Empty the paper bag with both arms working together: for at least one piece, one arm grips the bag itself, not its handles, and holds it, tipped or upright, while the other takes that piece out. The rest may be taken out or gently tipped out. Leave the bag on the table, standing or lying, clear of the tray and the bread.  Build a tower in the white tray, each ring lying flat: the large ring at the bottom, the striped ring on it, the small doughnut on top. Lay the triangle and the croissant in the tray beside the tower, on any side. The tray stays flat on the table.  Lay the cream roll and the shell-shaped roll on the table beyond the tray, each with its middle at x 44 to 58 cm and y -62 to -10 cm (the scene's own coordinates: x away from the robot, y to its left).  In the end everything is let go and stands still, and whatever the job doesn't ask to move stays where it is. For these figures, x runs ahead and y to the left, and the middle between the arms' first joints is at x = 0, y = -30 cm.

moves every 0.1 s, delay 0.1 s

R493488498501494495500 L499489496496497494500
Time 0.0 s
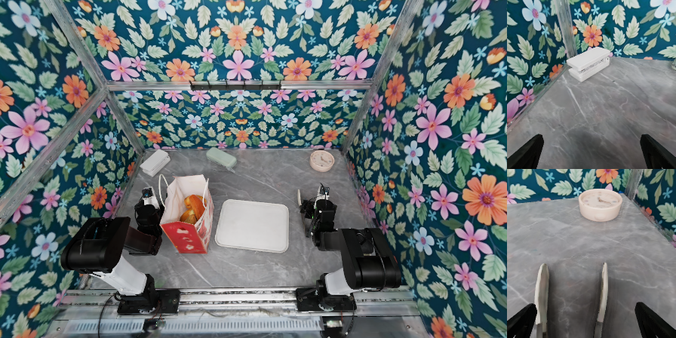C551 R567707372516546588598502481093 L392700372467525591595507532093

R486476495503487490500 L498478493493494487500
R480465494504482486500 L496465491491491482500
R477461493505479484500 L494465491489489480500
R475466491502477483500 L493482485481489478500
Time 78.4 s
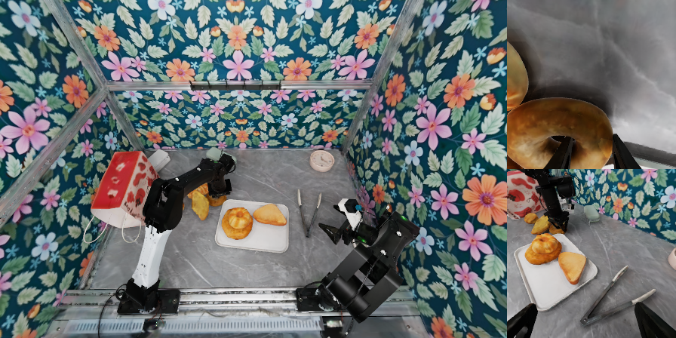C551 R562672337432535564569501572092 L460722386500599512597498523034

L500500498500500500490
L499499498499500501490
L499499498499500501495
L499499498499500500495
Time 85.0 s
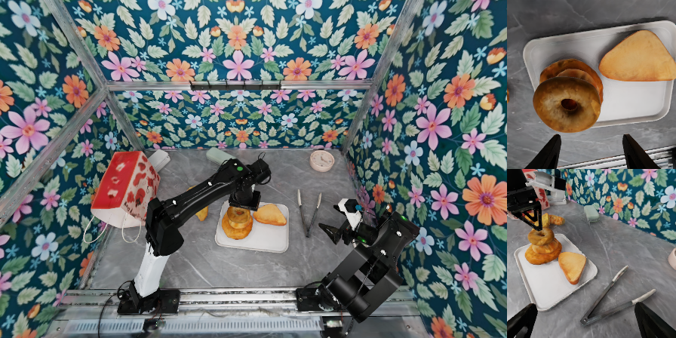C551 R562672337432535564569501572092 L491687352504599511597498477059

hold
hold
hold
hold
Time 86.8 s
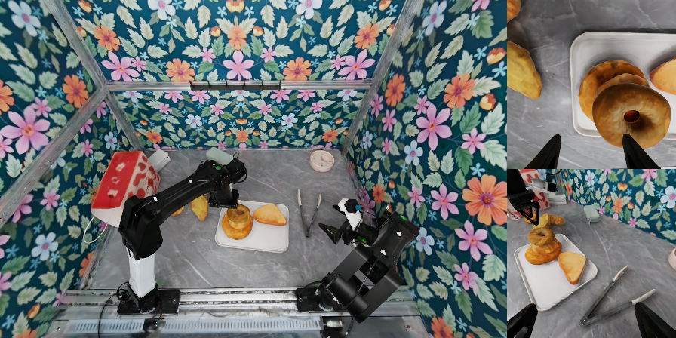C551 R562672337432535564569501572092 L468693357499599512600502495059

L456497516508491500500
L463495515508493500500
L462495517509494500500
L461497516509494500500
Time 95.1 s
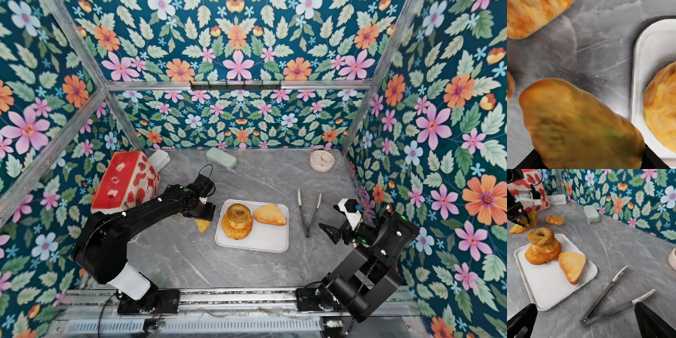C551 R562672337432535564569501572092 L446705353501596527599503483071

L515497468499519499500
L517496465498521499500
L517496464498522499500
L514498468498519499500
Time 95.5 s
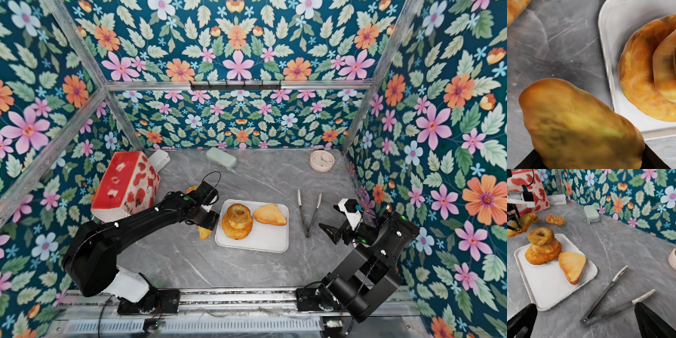C551 R562672337432535564569501572092 L452703344506596526593504464071

L518497465498521499500
L520497465498522499500
L516499471498518500500
L519499471498520499500
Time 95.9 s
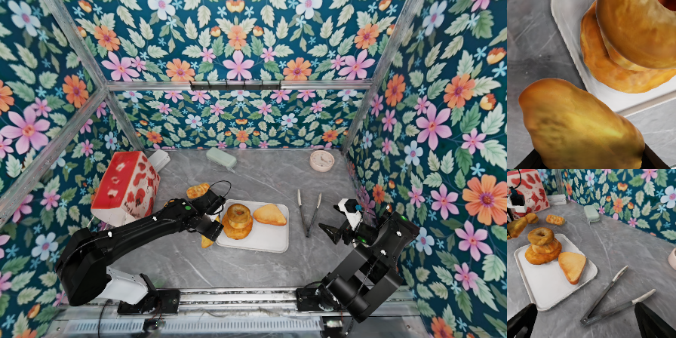C551 R562672337432535564569501572092 L459702334512596524583503445071

L523499472498522500500
L532499472498527499500
L539498473498529499500
L543497481499529499500
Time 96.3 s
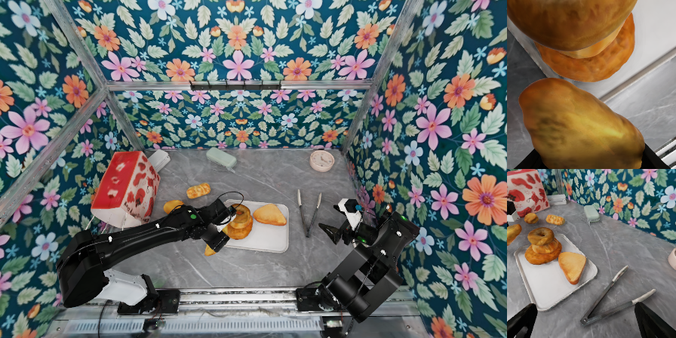C551 R562672337432535564569501572092 L467701327516597520569504427071

L547497486499528498500
L535498491499521498500
L535499493499521498500
L539499494499523498500
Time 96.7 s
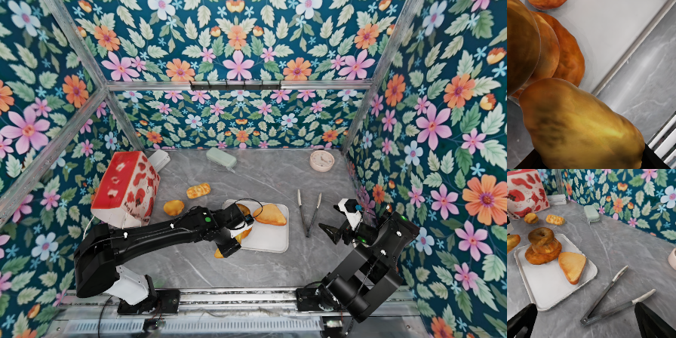C551 R562672337432535564569501572092 L478701324519597516551504414071

L536499494499520498500
L539501494498522498500
L540502494498524498500
L533500496498520498500
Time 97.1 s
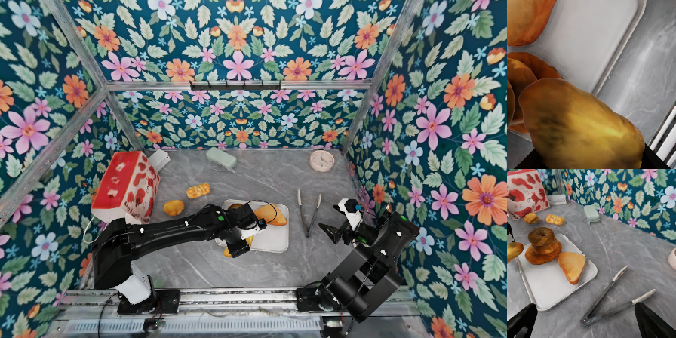C551 R562672337432535564569501572092 L490701324522597512533504406071

L534504499498523498500
L534506502498525499500
L539511511498529499500
L538515516498530499500
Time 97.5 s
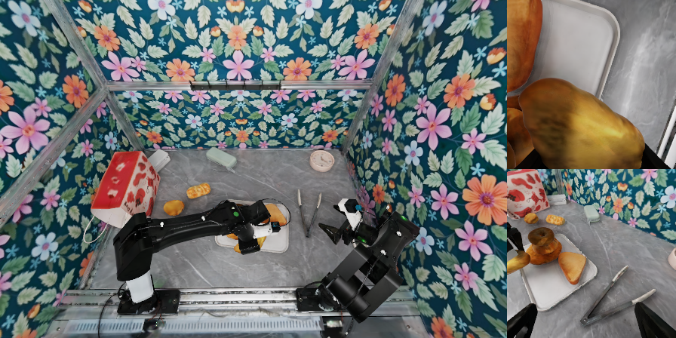C551 R562672337432535564569501572092 L501703326524597507512504401071

L524512511497524499500
L520513514497523499500
L518512517497523499500
L519511517498521498500
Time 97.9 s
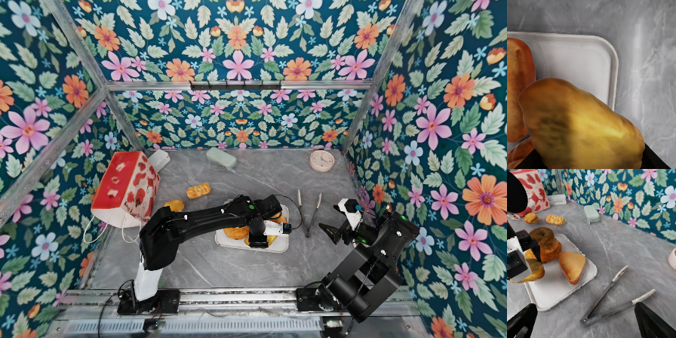C551 R562672337432535564569501572092 L510707332524597501490504401071

L514516512497518499500
L509517506496516499500
L510515505496513498500
L508512503496510498500
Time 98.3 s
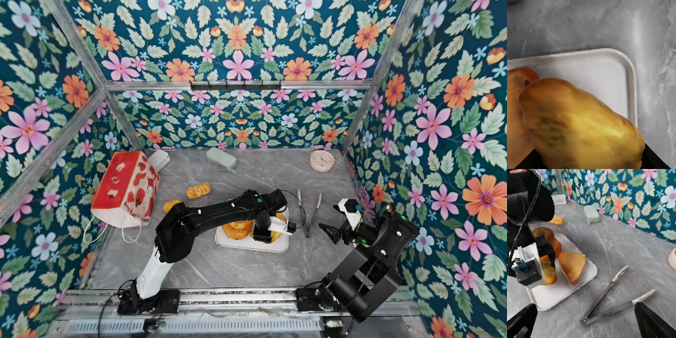C551 R562672337432535564569501572092 L514712337524597497476503403071

L504511501497507498500
L503510499497505498500
L502510499497503498500
L502513498497502498500
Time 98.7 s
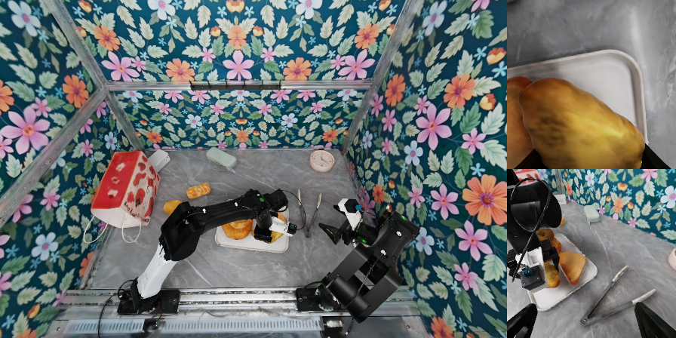C551 R562672337432535564569501572092 L514714337523597497472503404071

L502516498496502498500
L501519498496502498500
L500518497496502499500
L499516497496502499500
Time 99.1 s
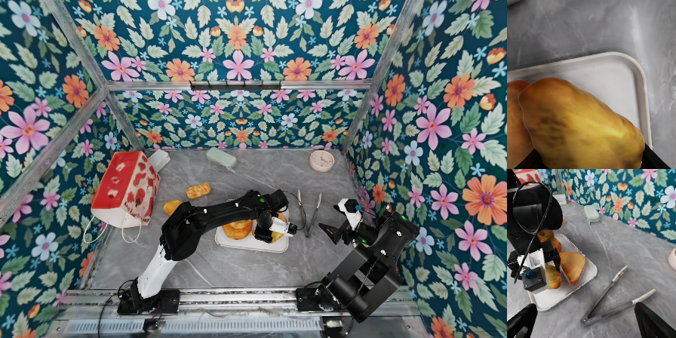C551 R562672337432535564569501572092 L515716337524597497471504404071

L500512498496502499500
L500510497496501498517
L499510497496501499517
L499510497496501499511
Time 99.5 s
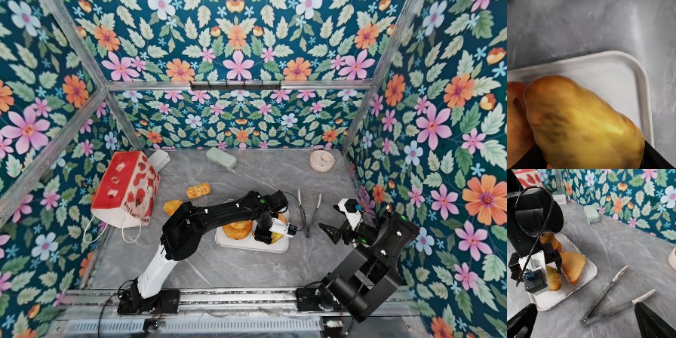C551 R562672337432535564569501572092 L515717337524597496471504404087

L499508498497501499500
L499506498
L500504498
hold
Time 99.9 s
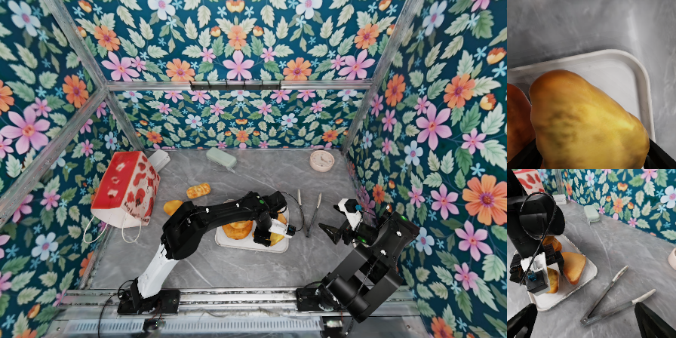C551 R562672337432535564569501572092 L515719337525597494470501405087

hold
hold
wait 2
L499483500
L499466500
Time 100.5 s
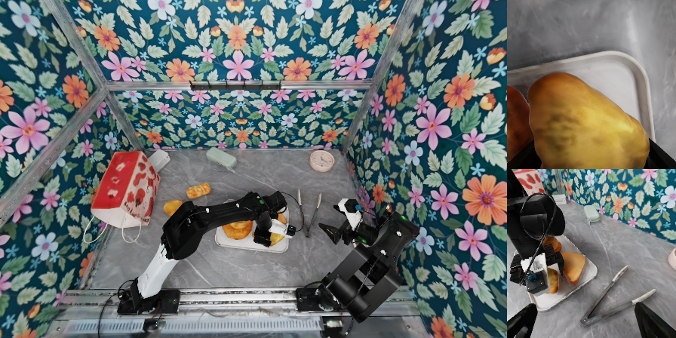C551 R562672337432535564569501572092 L515719337525597493470501405087

L497445502502495501505
L497428505504491500505
L482435511505488500500
L468443516506487501500
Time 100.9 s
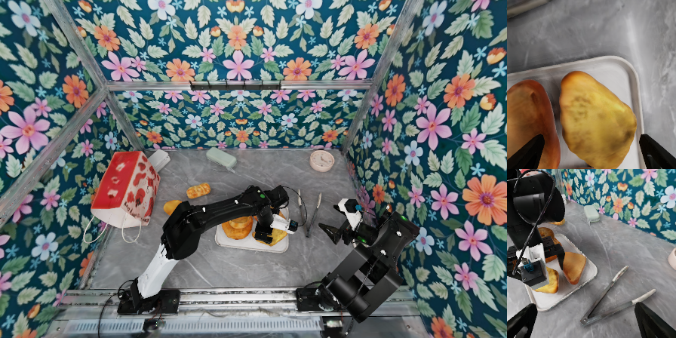C551 R562672337432535564569501572092 L515707338525597495474501403091

L461451519506487501500
L456460524506487501500
L455468525506488502500
L456471523506488502500
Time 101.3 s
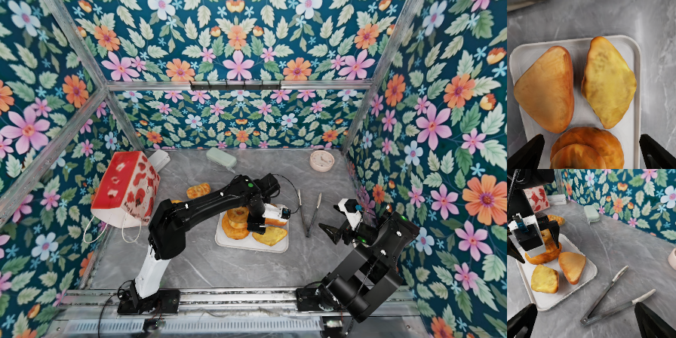C551 R562672337432535564569501572092 L504698345524597501485504401091

L468473517506491501500
L468473517506492500500
L465473518507492500500
L459473521507491500500
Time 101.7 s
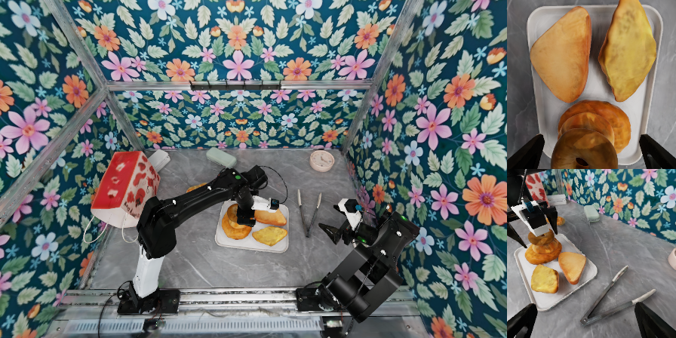C551 R562672337432535564569501572092 L494695350522598504493506400091

L467474519507492500500
L468477519507493499500
L466481519507493500500
L460484521508492500500
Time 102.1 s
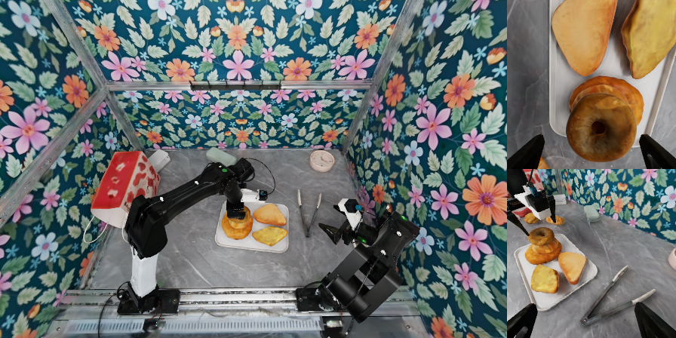C551 R562672337432535564569501572092 L484693355520598508501508400091

L470481519508494500500
L470483522509494499500
L470485523510494499500
L464489524509493499500
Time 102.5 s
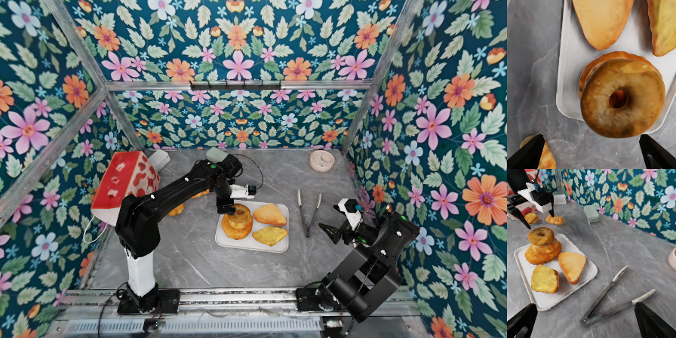C551 R562672337432535564569501572092 L474694361518598512508510401091

L471487521509494499500
L471486524510493499500
L471487524510493499500
L465489526510492500500
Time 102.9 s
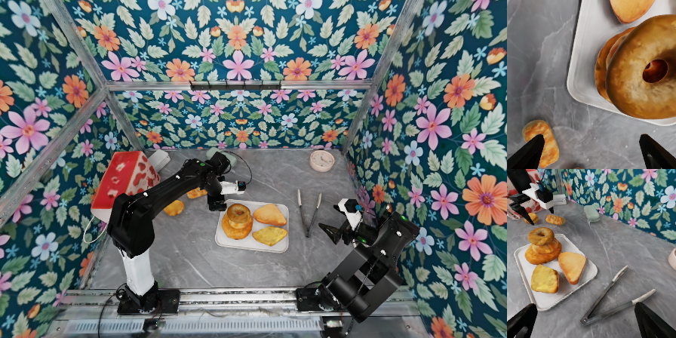C551 R562672337432535564569501572092 L464696367516597515516513402091

L471487522510494500500
L470487523510494500500
L469488524510494500500
L464489527511493500500
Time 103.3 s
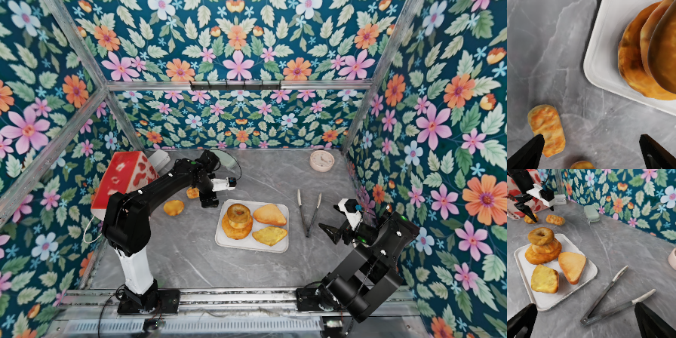C551 R562672337432535564569501572092 L454698372514597519523516404091

L470487522510494500500
L470487523510494501500
L471487524510494501500
L467489526510493501500
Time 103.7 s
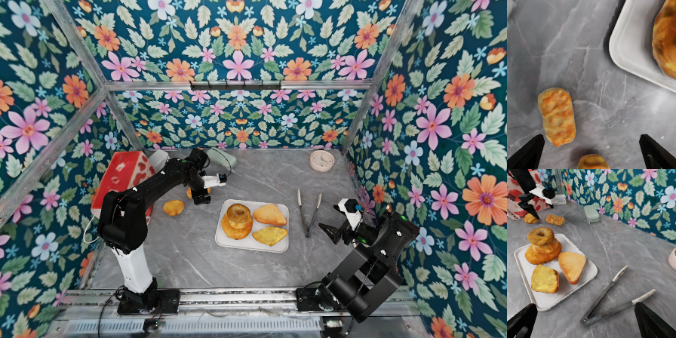C551 R562672337432535564569501572092 L444700378512596524529519406091

L470491522509493501500
L476497518508494502495
L484501514507495502495
L486504513507496502490
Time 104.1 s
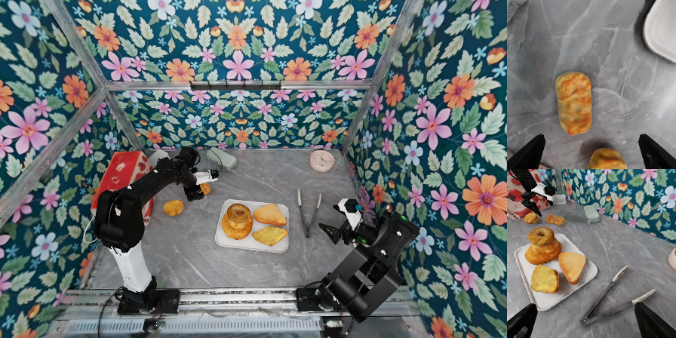C551 R562672337432535564569501572092 L436702383510595528536523409087

L488503513506496501493
L487503513506496501500
L489501513506496502500
L491503511505496502500
